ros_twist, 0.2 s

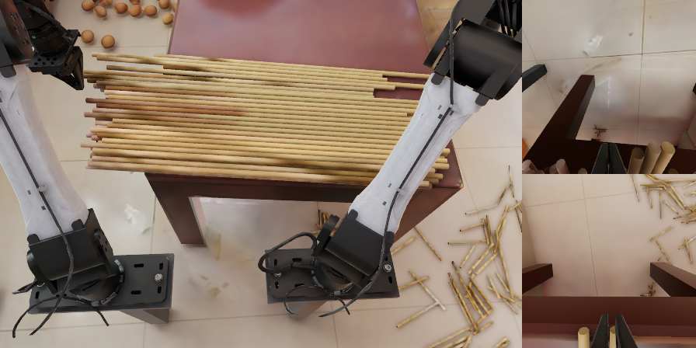R 382 -506 28, 4 -28 -96, -99 9 -6, 8. L 393 285 20, -12 -12 -99, 99 -9 -11, 3. Camera -124 -36 608, 46 -6 -89, -5 -100 4

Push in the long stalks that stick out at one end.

right_twist: {linear: {x: 0.000, y: -0.002, z: 0.001}, angular: {x: 0.00, y: 0.00, z: 0.00}}
right_gripper: {position: 0.008}
left_twist: {linear: {x: 0.000, y: -0.014, z: 0.000}, angular: {x: 0.01, y: 0.00, z: -0.01}}
left_gripper: {position: 0.003}
